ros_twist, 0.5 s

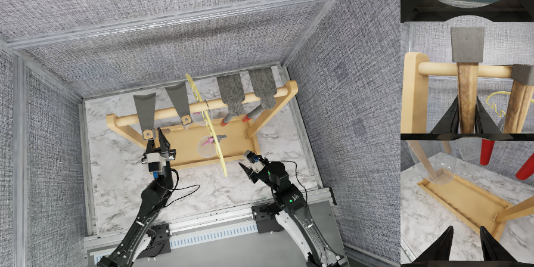R 246 -185 217, 67 47 -58, 57 -82 0, 47. L 363 125 504, 88 -4 48, -6 -100 2, 23. Camera 179 16 1168, 22 -4 -97, -18 -98 0

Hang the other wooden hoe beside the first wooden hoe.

right_twist: {linear: {x: 0.000, y: 0.000, z: 0.000}, angular: {x: 0.00, y: 0.00, z: 0.00}}
right_gripper: {position: 0.048}
left_twist: {linear: {x: 0.001, y: 0.002, z: -0.002}, angular: {x: 0.00, y: 0.02, z: 0.01}}
left_gripper: {position: 0.000}
